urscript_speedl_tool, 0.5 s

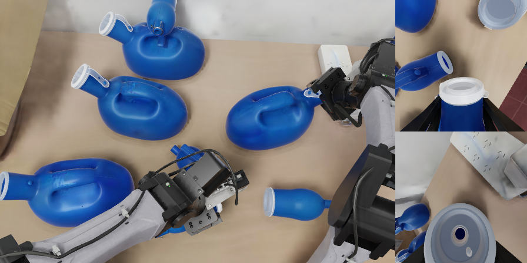R 325 738 488, -21 81 55, 64 54 -55, 54. L 47 774 225, 29 92 25, 42 11 -90, 62. Camera 853, 4 89 46, 100 -5 0

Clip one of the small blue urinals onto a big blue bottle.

speedl(in_tool([0.005, 0.029, -0.025, 0.00, -0.02, -0.01]), a=5) # right
rq_move(217) # right
speedl(in_tool([0.111, 0.005, -0.051, -0.08, 0.21, -0.40]), a=5) # left
rq_move(195) # left
